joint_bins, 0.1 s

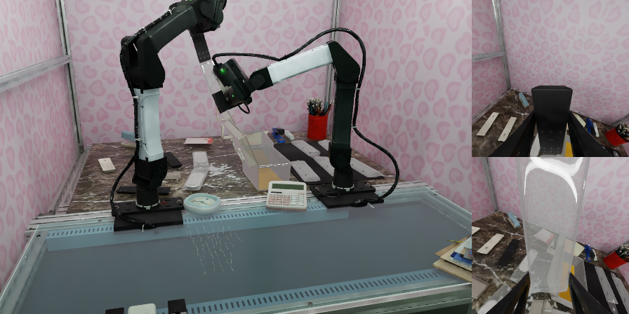R joints 69 90 69 -14 58 12, 276 26 262, 94 11 -32, 21 -93 31, 54. L joints -52 90 117 -43 -61 -29, 343 110 510, 97 18 -14, 21 -95 24, 44. Camera -1050 275 520, 92 -20 -32, -21 -98 0

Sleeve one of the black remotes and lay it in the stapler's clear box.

128 128 128 128 128 128 35 128 126 122 131 127 128 0
